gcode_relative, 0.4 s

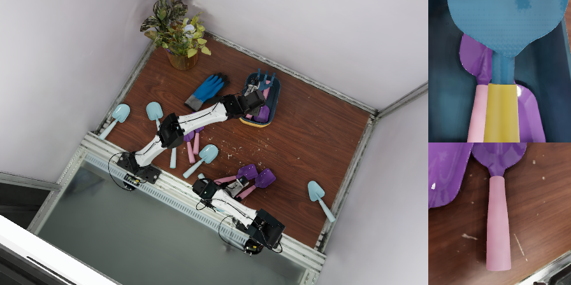R 89 -143 96, 36 -39 -85, -43 -88 22, 47. L 479 -35 148, 57 -17 -81, 8 -96 26, 22. Camera -36 -100 1482, 20 10 -97, 46 -89 0

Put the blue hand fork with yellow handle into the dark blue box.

T1 G91 G1 X0.0 Y0.0 Z0.0 A0.0 B0.0 C0.0 S47.6
T2 G91 G1 X3.8 Y-11.6 Z2.4 A-0.2 B-0.2 C1.2 S10.6
